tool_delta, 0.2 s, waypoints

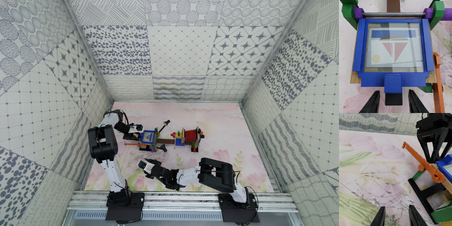R -148 839 282, -73 37 58, 48 -32 81, 31. L -213 827 453, 62 78 -5, -9 0 -100, 41. Camera 906, 0 78 62, 100 0 0

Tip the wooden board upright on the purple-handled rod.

R501501499500500500499 L502500499501500500501
